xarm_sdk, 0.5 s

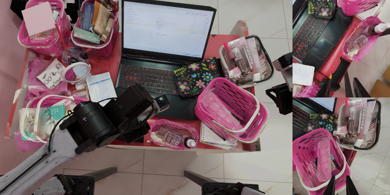R 327 -362 269, 44 21 -87, 41 -91 -1, 19. L 229 22 253, 20 -32 -92, -88 -48 -2, 39. Camera 125 -13 860, 28 4 -96, 4 -100 -3
right.set_servo_cartesian([327.0, -362.4, 269.0, -179.2, -29.1, 23.7])
right.set_gripper_position(172)
left.set_servo_cartesian([229.3, 21.6, 253.2, -178.5, -22.4, -61.8])
left.set_gripper_position(348)

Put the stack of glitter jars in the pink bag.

right.set_servo_cartesian([327.1, -362.3, 269.1, -179.2, -29.1, 23.8])
right.set_gripper_position(174)
left.set_servo_cartesian([237.4, 36.6, 269.1, -177.4, -26.9, -53.5])
left.set_gripper_position(342)
